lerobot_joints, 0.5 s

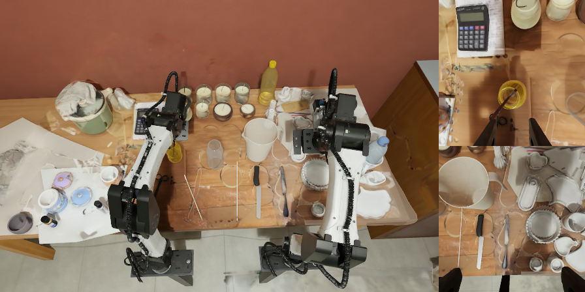R joints -13 76 98 -84 -6 -11, 271 -266 319, 47 -1 -88, -2 -100 0, 94. L joints -12 96 89 -56 -14 -8, 406 172 213, 49 15 -86, 2 -99 -16, 32. Camera -139 13 1000, 52 0 -85, -4 -100 -2
{"right_j1.pos": -13.1, "right_j2.pos": 76.2, "right_j3.pos": 98.2, "right_j4.pos": -84.3, "right_j5.pos": -5.9, "right_j6.pos": -10.6, "right_grip.pos": 100, "left_j1.pos": -12.4, "left_j2.pos": 95.9, "left_j3.pos": 89.4, "left_j4.pos": -56.2, "left_j5.pos": -14.4, "left_j6.pos": -7.7, "left_grip.pos": 34}

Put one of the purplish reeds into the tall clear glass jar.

{"right_j1.pos": -13.1, "right_j2.pos": 76.2, "right_j3.pos": 98.2, "right_j4.pos": -84.3, "right_j5.pos": -5.9, "right_j6.pos": -10.6, "right_grip.pos": 100, "left_j1.pos": -12.7, "left_j2.pos": 97.8, "left_j3.pos": 86.1, "left_j4.pos": -50.1, "left_j5.pos": -16.6, "left_j6.pos": -8.4, "left_grip.pos": 34}
